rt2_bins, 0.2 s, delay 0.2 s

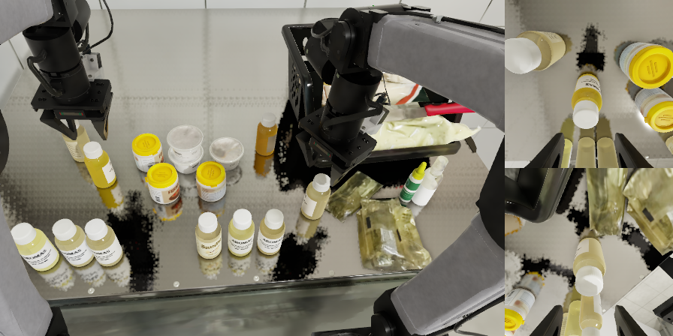R 261 -170 133, 0 1 -100, -83 -56 -1, 48. L 364 222 134, 2 1 -100, -5 -100 -1, 47. Camera -98 16 580, 63 -12 -77, -11 -99 6

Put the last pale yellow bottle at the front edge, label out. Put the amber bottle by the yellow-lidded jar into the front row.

0 129 128 128 128 128 128 122 128 128 127 128 128 129 121
